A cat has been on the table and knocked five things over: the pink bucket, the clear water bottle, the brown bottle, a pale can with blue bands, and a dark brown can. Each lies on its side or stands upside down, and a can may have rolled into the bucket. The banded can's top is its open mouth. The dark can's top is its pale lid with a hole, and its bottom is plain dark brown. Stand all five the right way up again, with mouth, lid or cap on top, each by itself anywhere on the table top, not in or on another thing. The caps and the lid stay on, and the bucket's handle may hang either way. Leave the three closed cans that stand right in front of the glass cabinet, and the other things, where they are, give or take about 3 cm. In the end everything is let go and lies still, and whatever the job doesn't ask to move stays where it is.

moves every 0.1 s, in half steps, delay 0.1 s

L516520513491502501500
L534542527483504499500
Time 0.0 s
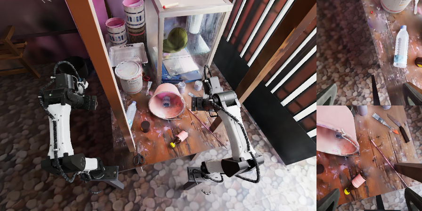C556 R563669367500588548600501498094 L411671367502587549600499498094

L538552533478504500500
L542560535476502501500
L541560532477498503500
L547562533477498503500
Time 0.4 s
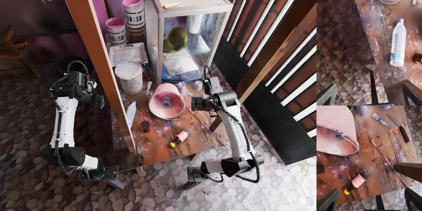C556 R563669367500588548600501498094 L418678372505592539600497493094

L546566534477498503500
L546568536478496506500
L546568534478496506500
L549566533478498506500
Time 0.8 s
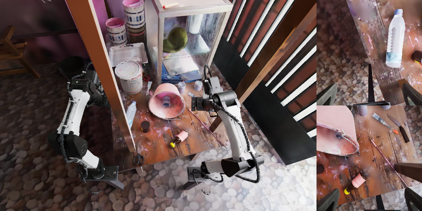C556 R563669367500588548600501498094 L427689377505596526599498490094

L546564534481498505500
L546560536482498506500
L549552538485498505500
L551550539487498505500
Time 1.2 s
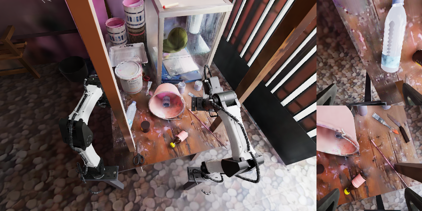C556 R563669367500588548600501498094 L436701382503599512599499488094

L552552537485498505500
L551556534485498505500
L549556529485498505500
L543550522485498505500
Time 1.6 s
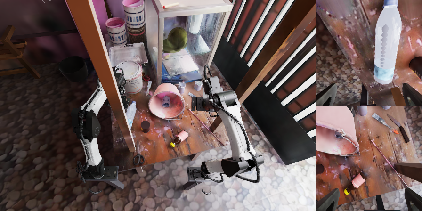C556 R563669367500588548600501498094 L444711387501600503599499486094

L534538516488498504500
L529530514490498502500
L523526507490498502500
L523522503490498502500
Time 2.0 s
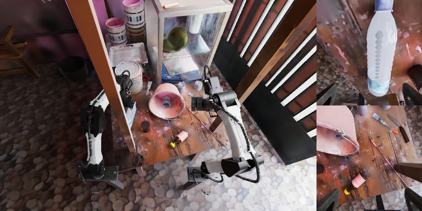C556 R563669367500588548600501498094 L450718391500600498599500486094

L522520500490498502500
L519518497490498502500
L515516495490498502500
L513514495490498502500
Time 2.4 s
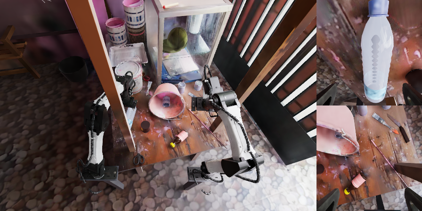C556 R563669367500588548600501498094 L452722392499600496599500485094

L513514495490498502500
L514514493490498502500
L510510491491498501500
L506506490491498501500
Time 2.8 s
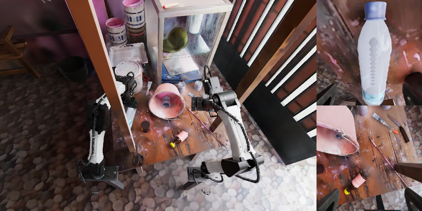C556 R563669367500588548600501498094 L454724393499600495599500485094

L504502491493498501500
L504502491493498501500
L504502491493498501500
L504502491493498501500
L503502488493498501500
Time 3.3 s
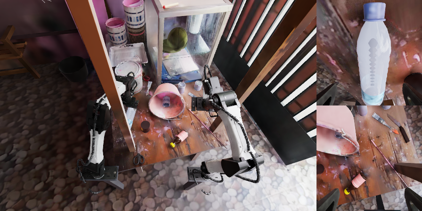C556 R563669367500588548600501498094 L454724393499600495599501486094

L501502487493500501500
L498502488493500501500
L499500493
L500500496
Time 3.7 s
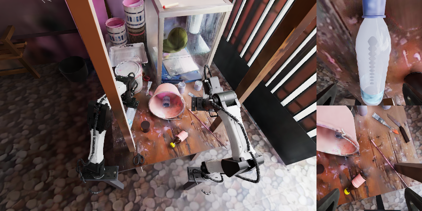C556 R563669367500588548600501498094 L454724392498600492599501486094

hold
hold
hold
hold
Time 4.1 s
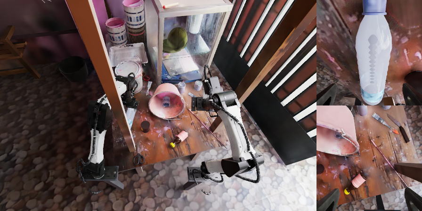C556 R563669367500588548600501498094 L454724392497600491599501486094

L508528497
L511556494
L510582491
L508590497
L508574508510498498500
L506560516512498496500
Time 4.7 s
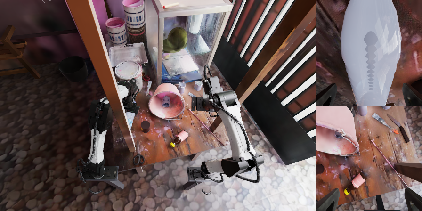C556 R563669367500588548600501498094 L455735388496599487599502486094

L508540516510500496491
L506524516510500498491
L504518510507500499495
L502516505
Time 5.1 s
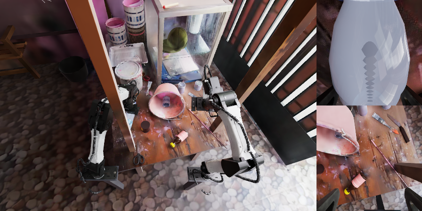C556 R563669367500588548600501498094 L455739390497599490599501486086

L501516503
L500516500
L500512500502500501491
L499508502502500501491
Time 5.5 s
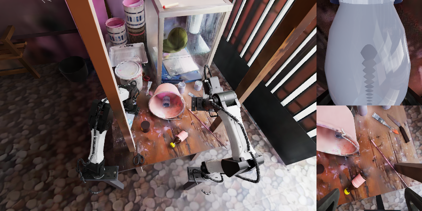C556 R563669367500588548600501498094 L456740390498600491599501486084

L498502504502500501495
hold
hold
hold
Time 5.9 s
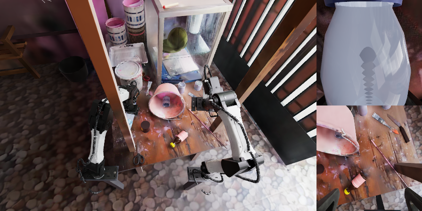C556 R563669367500588548600501498094 L456741390498600492599501486078

L498500499500500500460
L499500497498500499460
L498500499498500499460
L498500499500500500460
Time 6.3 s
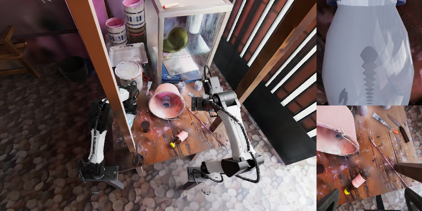C556 R563669367500588548600501498094 L456741390498600492599501486059

L498498499500500500460
hold
L498474499
L498448499
L497416507507500499490
L495390517519502495490
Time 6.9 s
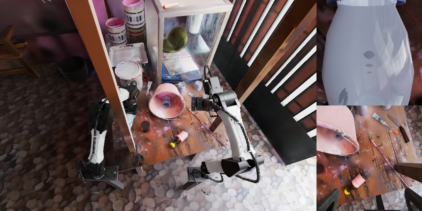C556 R563669367500588548600501498094 L456740390498600491599501486059

L490392528534502492490
L488394534546502489490
L482408542555502488490
L480426552561504489490
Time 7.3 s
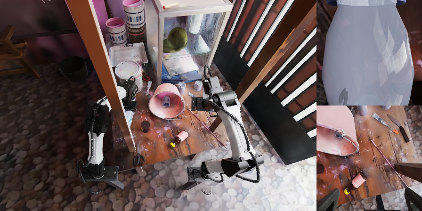C556 R563669367500588548600501498094 L456729391502600502599499487059

L480436563565504490490
L482436570569504490490
L482428575574504489490
L480420578578504489490
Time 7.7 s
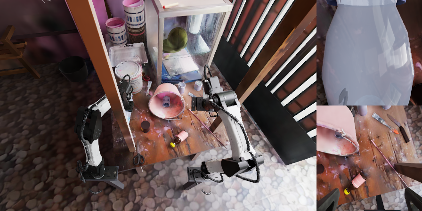C556 R563669367500588548600501498094 L452727393506597522599497486059

L482414581580504490490
L482412581580504490490
L483412584582504491490
L484410584583504489490
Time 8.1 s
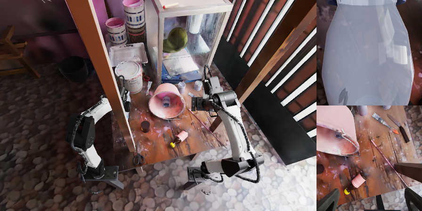C556 R563669367500588548600501498094 L448724397511589545599496485059

L486406587584504490490
L488400590585504488490
L489398589587504488490
L490400582585504488490
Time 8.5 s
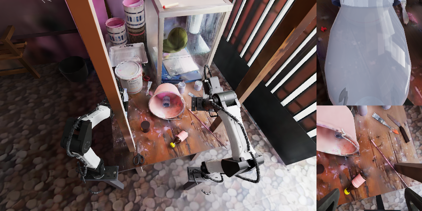C556 R563669367500588548600501498094 L445723404514573567599495485059

L490400572584504490490
L491400563582504491490
L490400554582506491490
L491404548579506492490
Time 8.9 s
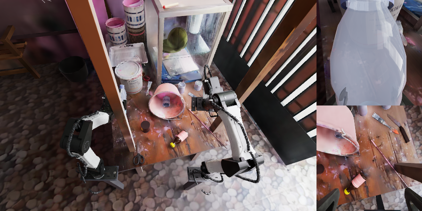C556 R563669367500588548600501498094 L442720410516551584599495484059

L492412536577506493490
L492420525574506494490
L495434517560504497490
L497444512546504498490
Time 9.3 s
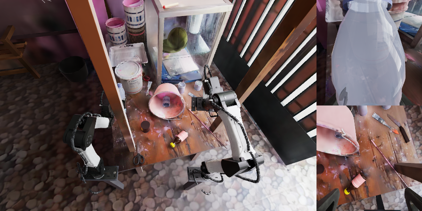C556 R563669367500588548600501498094 L440717413518528594598495482059

L501454509534504501490
L500464506528504501490
L500470506525502502490
L498476506523502503490
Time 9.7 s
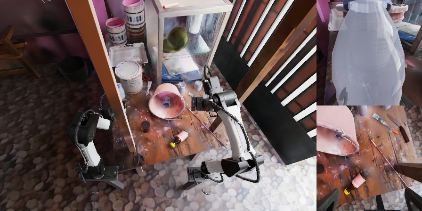C556 R563669367500588548600501498094 L440716414519518596598495482059

L498480504518502503490
L497482501516502504490
L497482501514502504490
L497482501512502503490
